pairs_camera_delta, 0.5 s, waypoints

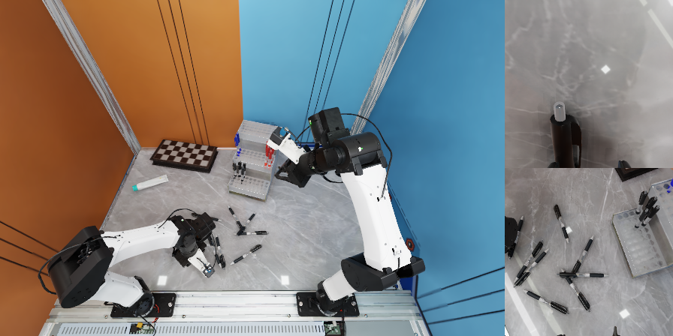R 81 12 619, -57 21 80, 56 -62 56, 27. L -224 337 831, -8 62 78, -68 53 -50, 35. Camera 878, 0 -65 -76

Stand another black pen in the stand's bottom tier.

R: position x=+0 y=+0 z=+0 grip=+1 | L: position x=+8 y=+3 z=+17 rotation rx=+1.7 ry=+1.3 rz=-0.5 grip=-1
